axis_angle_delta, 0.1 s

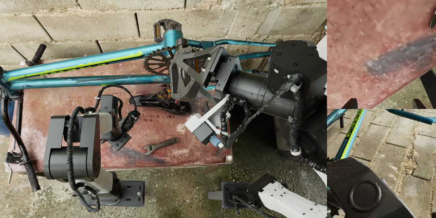R 217 11 644, 44 84 -32, -1 36 93, 91. L 195 237 129, 1 -1 -100, -68 -73 0, 49. Camera -4 51 1090, 31 2 -95, 2 -100 -1

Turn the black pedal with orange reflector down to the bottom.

right position: 0.0 0.1 0.9; rotation: 0.29 -0.92 0.28 2.0; gripper: 8.1
left position: -1.0 6.7 2.7; rotation: 0.20 0.26 0.94 4.1; gripper: 5.0
